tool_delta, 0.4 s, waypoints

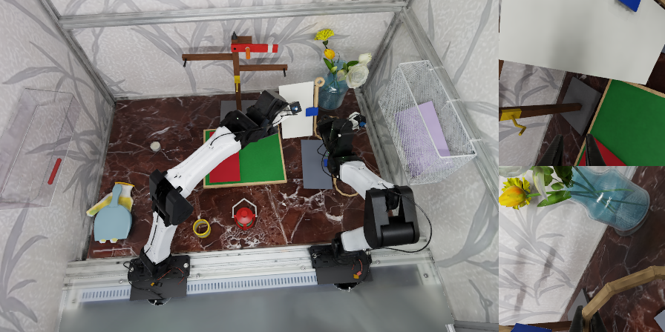R 262 798 595, -2 31 95, 40 87 -28, 8. L 50 717 550, 21 65 73, 39 64 -67, 21. Camera 987, -1 89 45, 100 1 0

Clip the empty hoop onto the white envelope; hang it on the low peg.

R464447513525512504492 L495507509498498501499
